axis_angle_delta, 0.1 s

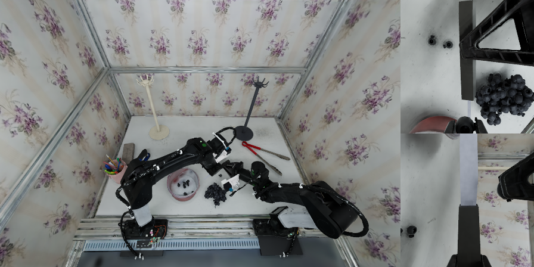R 262 -78 126, 59 77 -24, 16 17 97, 17. L 228 -14 156, 18 -26 -95, -81 -58 0, 18. Camera -159 62 874, 65 -1 -76, -1 -100 1

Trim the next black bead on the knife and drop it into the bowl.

right position: 0.0 0.0 0.0; gripper: 0.0
left position: -0.1 -0.2 -1.3; rotation: -0.52 0.21 -0.83 0.1; gripper: 0.5
